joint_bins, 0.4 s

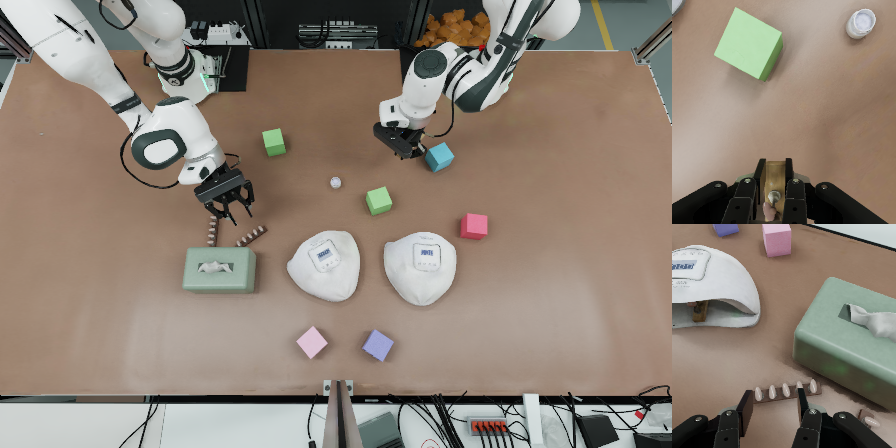R joints -34 25 49 -131 -116 174 91, 526 -268 112, 51 29 -81, 50 -86 1, 46. L joints -36 -1 -11 -146 2 147 -5, 322 198 120, 3 -2 -100, -69 -72 -1, 21. Camera 872 2 1065, -32 0 -95, 0 100 0

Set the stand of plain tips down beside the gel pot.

128 128 128 128 128 128 128 132 121 147 123 152 136 122 123 1
